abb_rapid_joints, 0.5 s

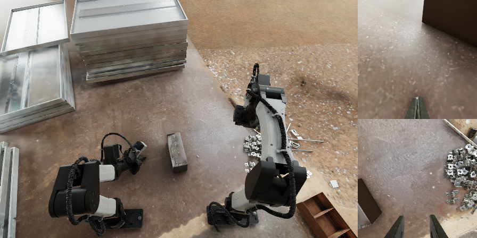R joints -11 87 88 -77 -5 4, 305 -277 242, 25 3 -97, -25 -96 -10, 29. L joints 6 85 14 16 40 38, 264 147 21, 51 -60 -62, -74 -68 4, 2. Camera -105 -18 881, 57 -1 -82, -3 -100 0
T_ROB_R: MoveAbsJ [-11.2,87.0,87.8,-76.8,-4.6,4.3], vmax, fine, tool0;
T_ROB_R: g_MoveTo 29.5;
T_ROB_L: MoveAbsJ [5.7,84.7,14.4,16.4,39.9,38.4], vmax, fine, tool0;
T_ROB_L: g_MoveTo 2.0;

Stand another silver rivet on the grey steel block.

T_ROB_R: g_MoveTo 30.2;
T_ROB_L: MoveAbsJ [-5.1,72.3,30.0,-14.0,27.4,53.2], vmax, fine, tool0;
T_ROB_L: g_MoveTo 0.0;
